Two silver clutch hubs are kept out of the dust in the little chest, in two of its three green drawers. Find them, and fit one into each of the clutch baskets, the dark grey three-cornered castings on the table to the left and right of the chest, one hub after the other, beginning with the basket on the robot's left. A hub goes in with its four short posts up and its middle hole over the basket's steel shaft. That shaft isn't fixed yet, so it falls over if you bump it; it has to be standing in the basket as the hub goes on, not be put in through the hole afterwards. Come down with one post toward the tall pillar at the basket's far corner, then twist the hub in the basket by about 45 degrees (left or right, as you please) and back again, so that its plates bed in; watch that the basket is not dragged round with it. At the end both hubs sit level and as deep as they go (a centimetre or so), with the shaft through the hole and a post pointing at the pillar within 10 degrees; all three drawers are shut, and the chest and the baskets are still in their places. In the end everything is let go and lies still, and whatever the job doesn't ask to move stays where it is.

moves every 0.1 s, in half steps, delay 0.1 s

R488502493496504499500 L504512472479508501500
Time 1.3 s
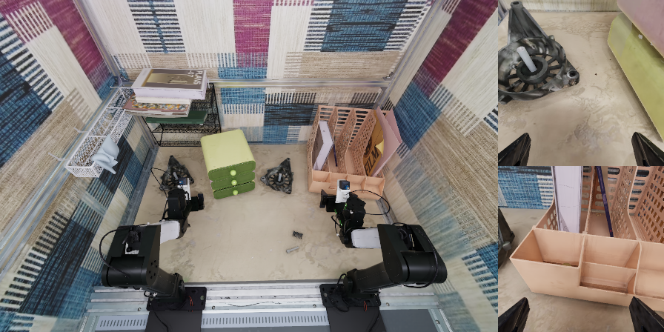C551 R594699377504531595600496497094 L437706379496554584600500504094

R474504485492510501500 L509522443457516499500
R432490477493506499500 L511478422446526501500
R402476469493504499500 L510428413442532500500
R380464469496502499500 L514390409446532501495
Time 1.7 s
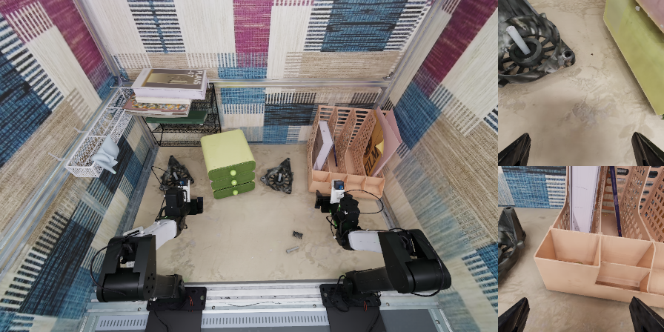C551 R585697375502532595600495500094 L437704373501566575600501498094

R376456473499502502500 L522388395446532501495
R373450484502502501495 L534408379443530501491
R372448488503502502495 L542420373445528502494
R367452491503500502490 L545426385455524502492
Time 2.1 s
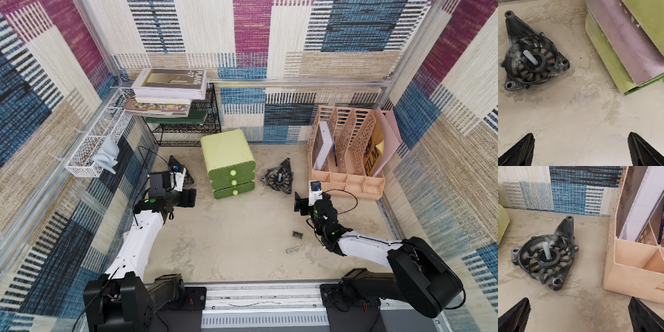C551 R559689370492531595599496510091 L438680365508576564599502485085

R363462493502498501493 L545426401465524503495
R357472497500496500485 L537440430479518501495
R353476499502494501489 L526452457489514501500
R349480503502494501481 L517474472493508499500
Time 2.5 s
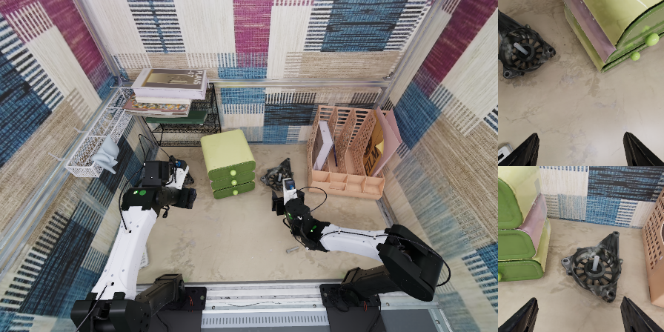C551 R532683368483529594598497518076 L444667355512583554597501475078

R348484505502492501486 L509486482494506501500
R357484507502494501481 L506492487
R367486504502494501488 L505492491
R401488503502496501490 L505490494
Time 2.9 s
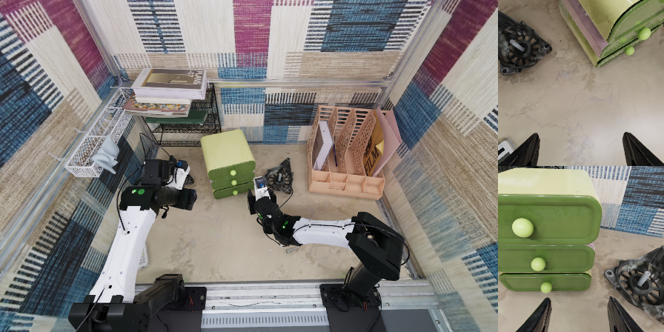C551 R506680369475528593596498526051 L445666353513585551597501474077

R429492503500498500500 L505490497
R466498504 L505492497
R485500503 L504496498
R494502501
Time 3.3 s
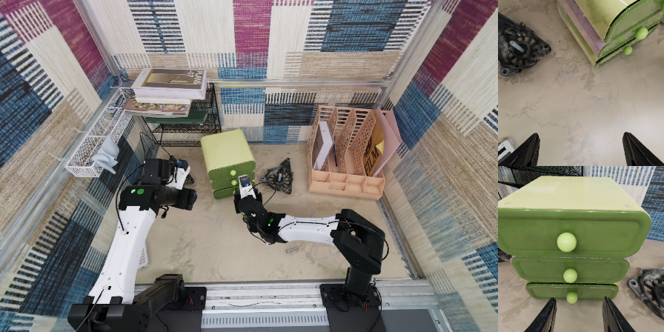C551 R495678369472527592596499529045 L446665353513585551596501473077

R494502501
R494502501
R494500501
R494500501
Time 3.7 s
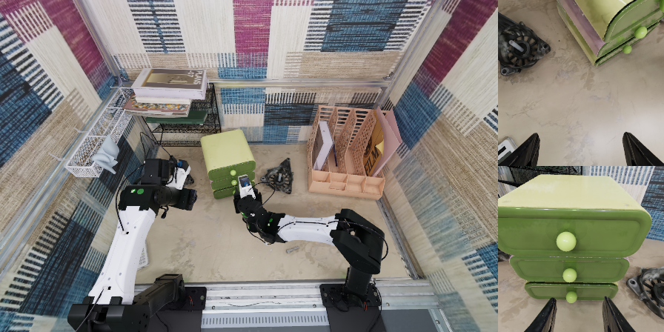C551 R494679369473527592596498529045 L446665352514585551596501472077

hold
hold
hold
hold
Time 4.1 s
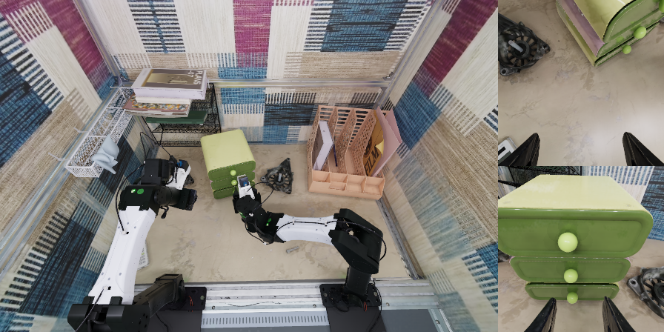C551 R494679369474527593596498528045 L446665352514585551596501472077

hold
R486500517498498499500
R473498535498496496500
R458490563
R454484581
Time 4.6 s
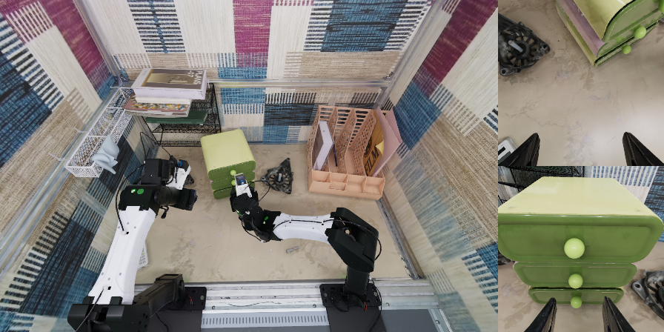C551 R490678372473527592596499528045 L446665352514585551596501472077

R468486579498498499500
R484494566498498499500
R496506535
R498510516498496496500
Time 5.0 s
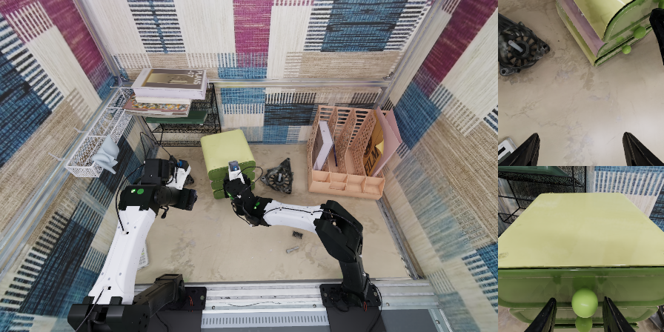C551 R485674383474526593596501527045 L446665352514585551596501472077

R499508507
R499504504
R501504506
R501504506
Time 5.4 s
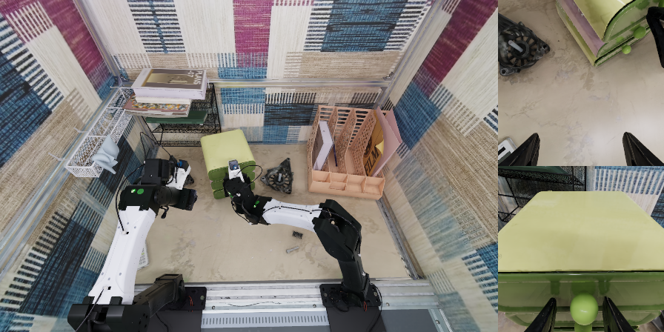C551 R485675384474527593596500527045 L446665352514585551596501472077

R501504506
R502504504
R502502504
hold
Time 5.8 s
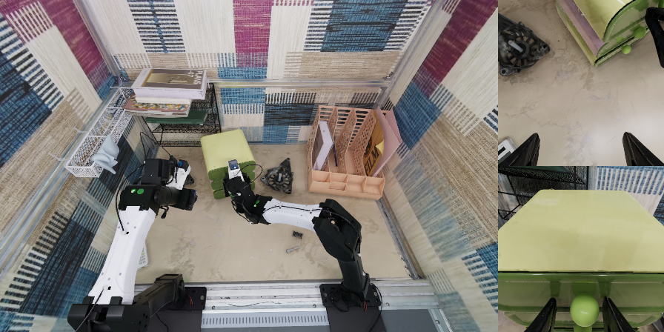C551 R484675384473527592596499528045 L446665352514585551596501472077

hold
hold
R502500501500502500467
R501500498500502500467
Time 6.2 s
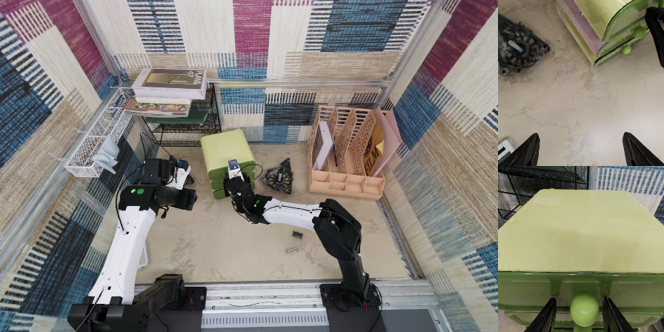C551 R485675385473527592596499529037 L446665352514585551596501472077

R501500498500500500483
R497500495500498500490
R502500478500498500490
R507500462500498500490
R517500430
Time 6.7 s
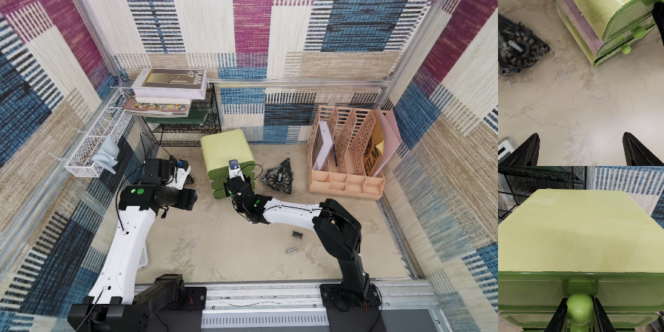C551 R485675385474527593596499528023 L446665352514585551596501472077

R528502400
R533502384
R535502382
R535500382
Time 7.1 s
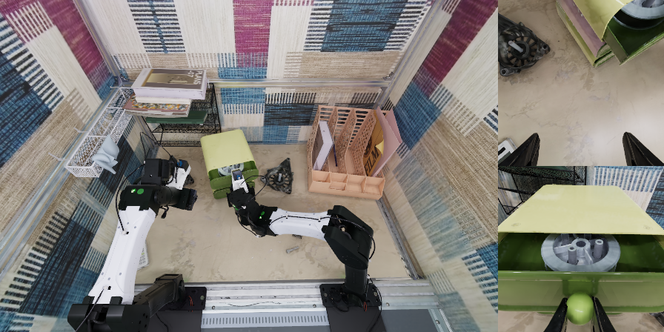C551 R489675372473526593596499528023 L446665352514585551596501472077

R535502382
R533502384
R534502386
R528500407
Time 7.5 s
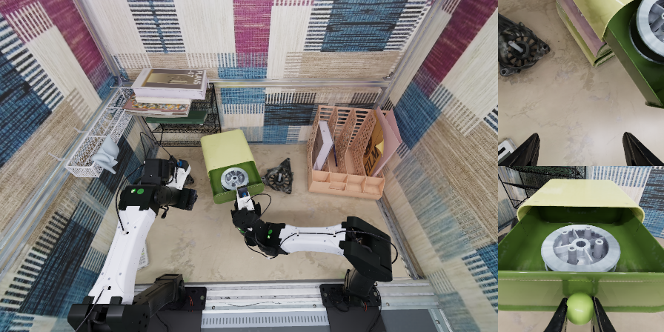C551 R494675355474526593596499528023 L446665352514585551596501472077

R524500427
R516500454
R512500472
R509500479
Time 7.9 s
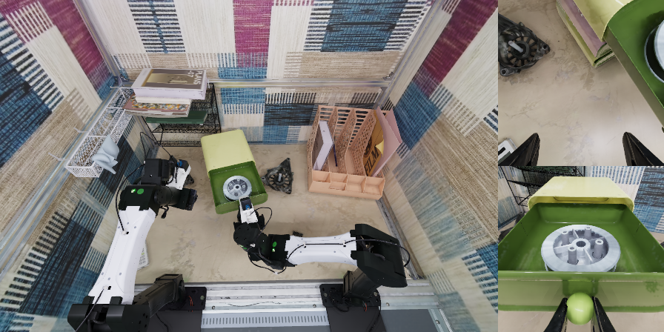C551 R496675347474526593596499527023 L446665352514585551596501472077

R508500481
R509500482
R509500482
R507500485
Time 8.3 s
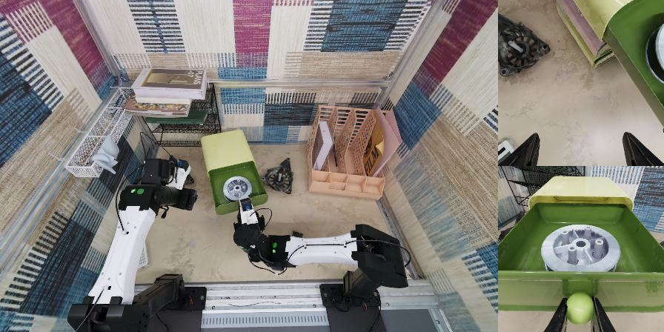C551 R496675345474526593596499527023 L446664352514585551596501472077

R503500492
hold
hold
hold
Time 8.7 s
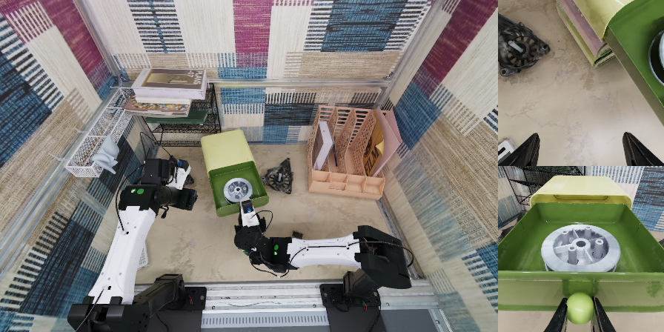C551 R497675344474526593596499528023 L446664352514585551596501472077

R509502495500502500522 L513496503496486499500
R517506488498506499522 L528494507492474501500
R528504455500508500515 L570482517488468503500
R534500428502510501500 L597476523486462504500
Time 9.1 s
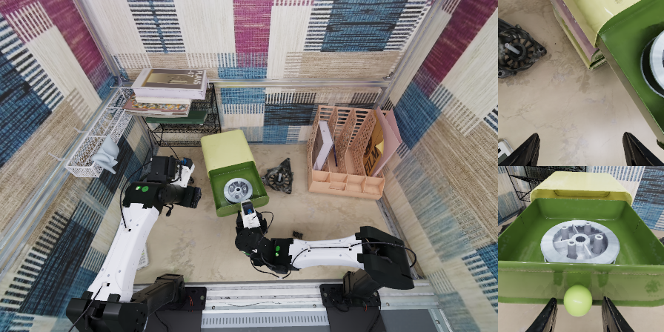C551 R498677342473528592596497529043 L451663354513585550597500474077

R527492427505506504500 L622476533486466504500
R521488445505506507500 L627482536488466506500
R516490480505510504500 L615512535491470505500
R514492498505510504500 L605536532491476505500
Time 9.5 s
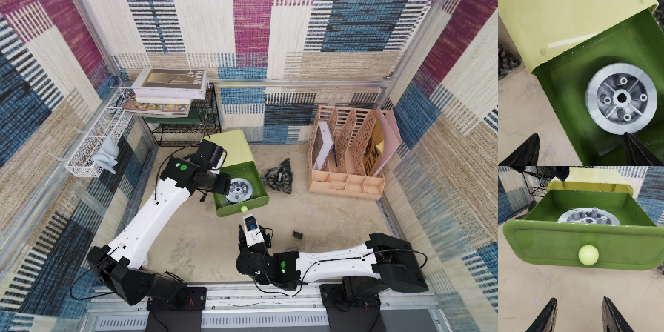C551 R499676329470529591595498532043 L478658361512587547598498479077

R512492507505510504500 L566546516491484508500
R508490509506510505500 L541538512494490508500
R508490509506510505500 L508520506498492509500
R508490509506510505500 L493504505501492506500
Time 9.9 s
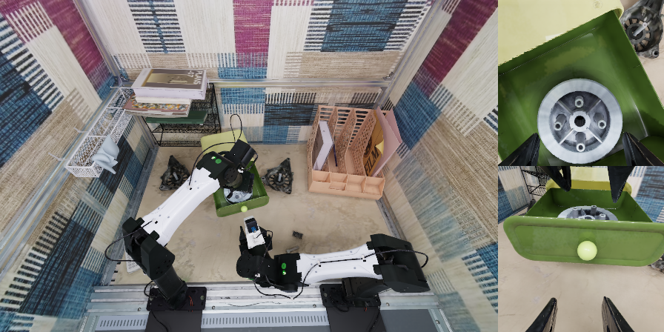C551 R500676329470529591595497532043 L492664364509590542598499482077

R507492508505508504500 L488500506503492505500
R503494505502506504500 L488502503501494506500
R500498503 L486504502501494506500
L486504502499494507500
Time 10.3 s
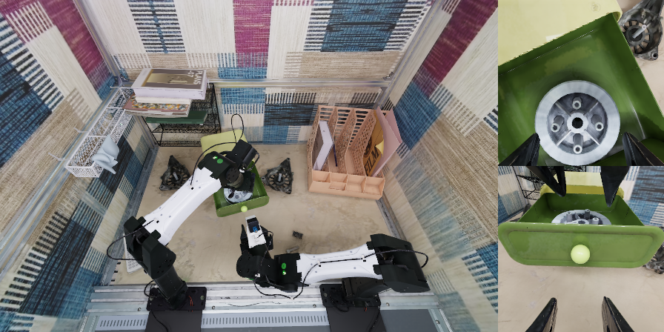C551 R501675329473527593596498528043 L493664364509590543599499483077

L487504500501496506500
R496500502 L490506500499498504500
R496500502 L494506498
R494500501 L495506496
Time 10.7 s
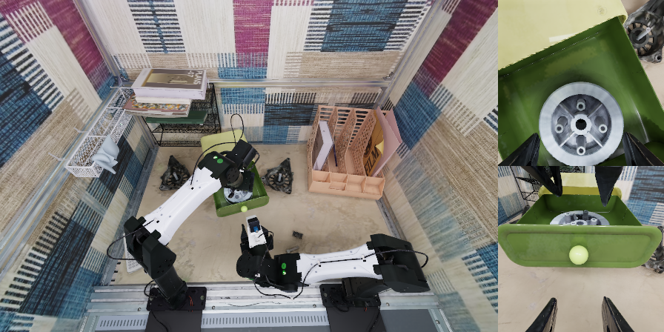C551 R501675329474527593596499528043 L492664365507589544599500485077

R494500501 L495506496
R496500499 L497506498
L497506498
L498504499
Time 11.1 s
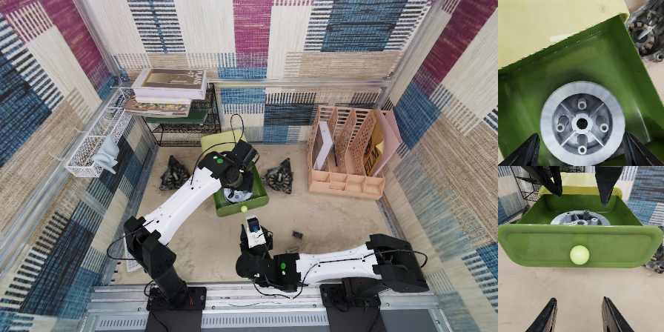C551 R501675329474526593596499528044 L491664365506590544599501485077

L500504497
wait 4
L505510509504500498500
L512520517508500493500
L512530517509500495500
L512526517511500493500
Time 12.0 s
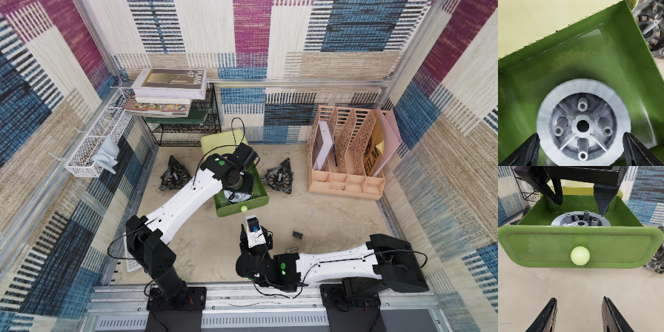C551 R501675329474527593596499528043 L491669364505590542599502485077

L507514511511500493500
L502506507508498493500
L501498506507500495500
L502500501
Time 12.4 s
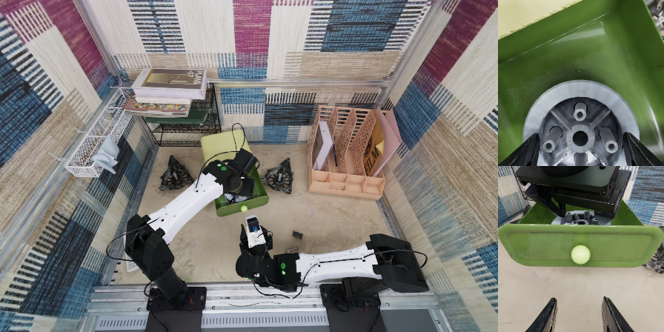C551 R501675329473527593596499528043 L492673365506590544599501485077

hold
hold
hold
hold
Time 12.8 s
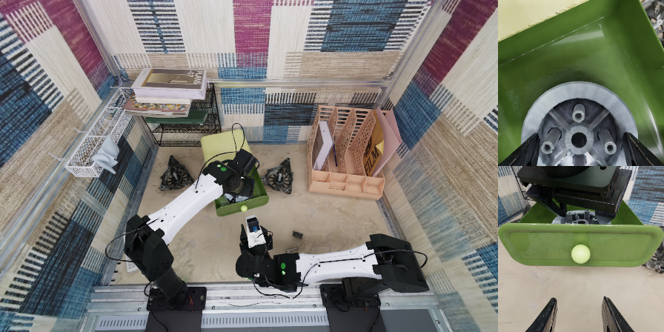C551 R501675329473527593596499528043 L492674366506589545599500485077

L500500497500500500460
L500498497500500500460
L500496497500500500460
L500496497498500499460
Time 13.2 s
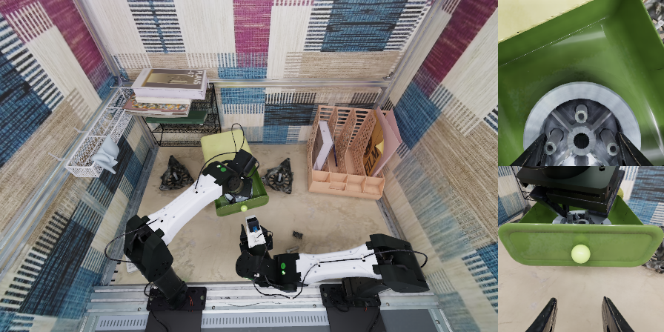C551 R501675329473527593596499528044 L492674366506589546599501486063

L495486493495500503460
L490474487489500507490
L486438479488498509490
L480406474489496507490
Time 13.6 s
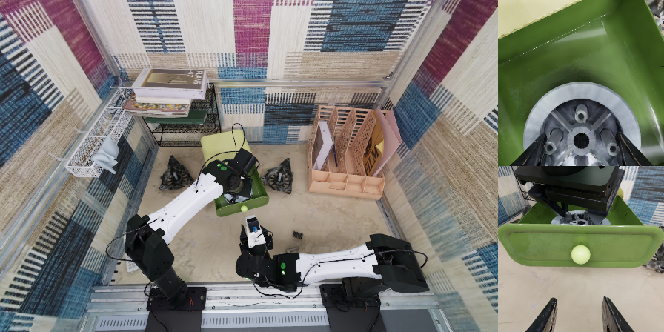C551 R501675329473527593596499528043 L491673364504591542599502485063

L479368488503492500490
L482338506515488491490
L443366514523482487490
L400410513524480486490
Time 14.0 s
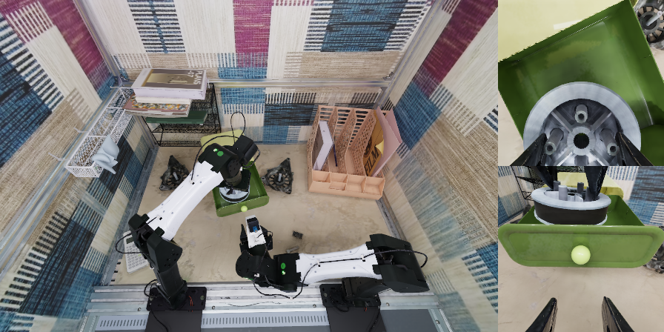C551 R501675329473527593596499528043 L489658362502593538599503486063

L352456500516476492490
L334456494518476494490
L346446511530480491490
L358448525536484490490
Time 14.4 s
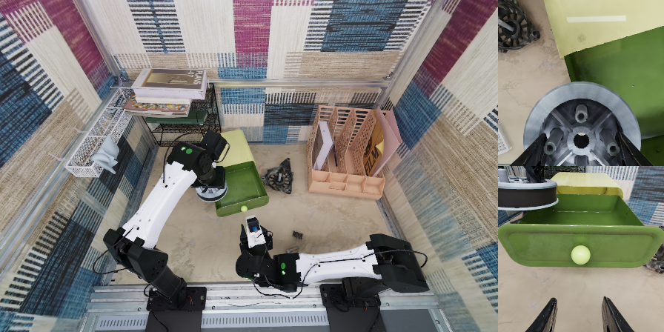C551 R501675329473527593596499528043 L465657360496594534600503503063

L375478567539486493490
L393506604539488495490
L413534633538492497490
L422544647540494498490
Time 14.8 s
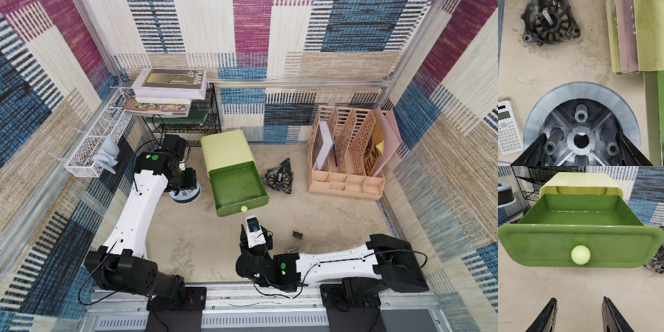C551 R501675329473527593596499528043 L441664362493593535599501517063

L424550654537494501490
L421552654536492503490
L423544646533492503490
L425538637533492503490
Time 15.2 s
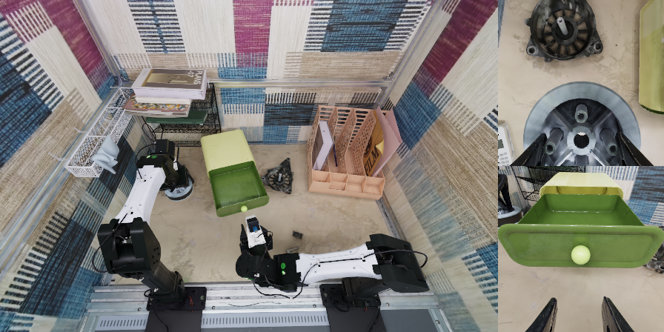C551 R501675329473527593596499528043 L428682376491594533597501524063

L442514609530494504490
L456496588528496504490
L477468568528500504490
L486450560529500505490
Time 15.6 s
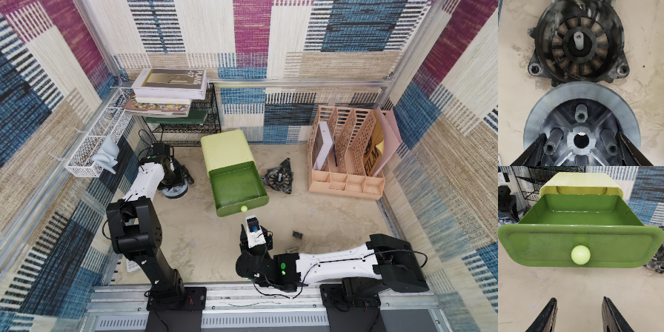C551 R501675329473527593596499528043 L420695384490595531596501529063

L490442558529502505490
L488442557529500505490
L489442555529500505490
L489442555529500505490
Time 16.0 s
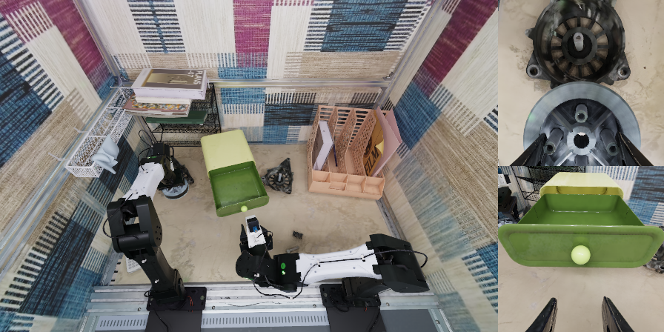C551 R501675329473527593596499528043 L420696385491594531596500529063

L491444554528500507490
L491452544523500506490
L495466529518500504490
L496482512509500502490
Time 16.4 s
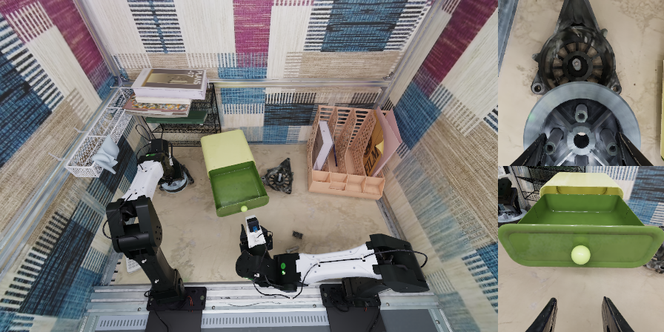C551 R501675329473527593596499528043 L419691391489591540596499529063

L499490502
L498492499
L498492499
L498492499
L498492499
L498492499
L498492499
L498492499
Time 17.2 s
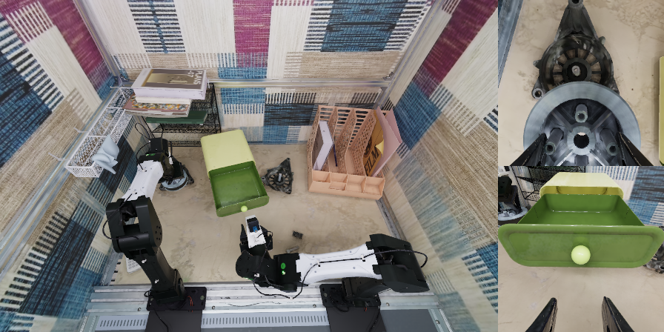C551 R501675329473527593596499528043 L419690392489590542596499528063

L498496499
hold
hold
hold
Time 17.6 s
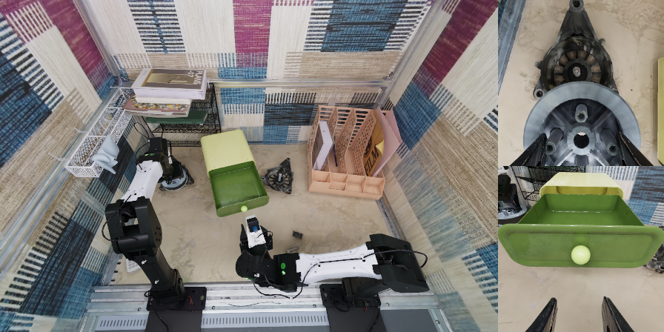C551 R501675329473527593596499528043 L419689392489590543596498528063

hold
R494500521 L497502513
R488498541 L492502527
R478496567 L487504543499500502490
R470492580 L484516556
R459484590501494506500 L484536556492502501490
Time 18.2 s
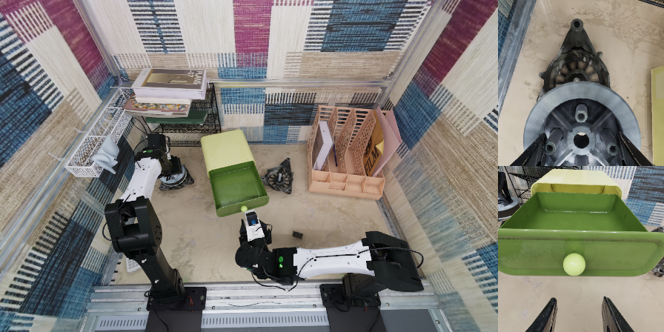C551 R501677336476528593597497526043 L418684396488587547596498528063

R454482594502492507500 L484548549487502500490
R448482607502492507500 L485552542486502502490
R443482621502492507500 L485548539487500500490
R441482629502490507500 L488548528489500501490
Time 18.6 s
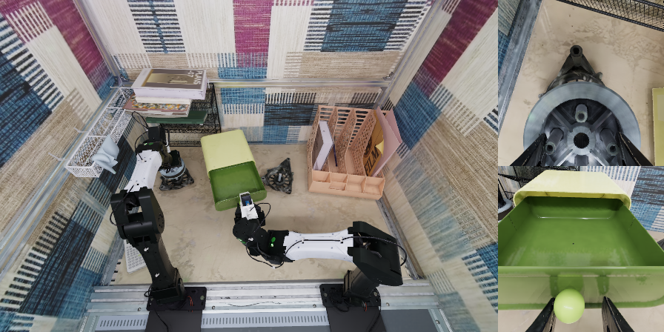C551 R496677353478529593597496524043 L415685405487587547596499528063

R441482632502490507500 L488552518490500500490
R445482617503490505500 L491556508490500500490
R448482607503490505500 L491556505490500500490
R458484579503490505500 L493556505491500498490
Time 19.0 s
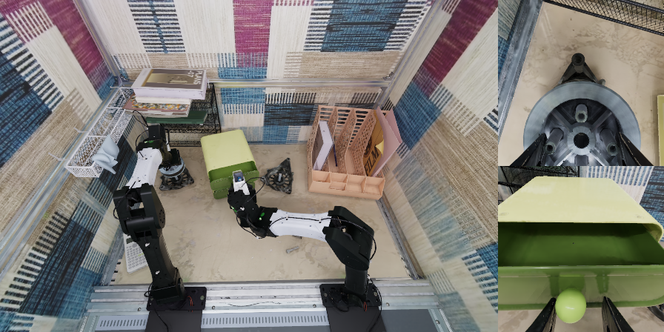C551 R490677375478529593597497524043 L413687408487587547596500528063

R466486560503490505500 L494558508493500499490
R474488543502492504500 L497562508493500499490
R477490535503492502500 L497566508491502498490
R483492525502494501500 L498566503490502497490
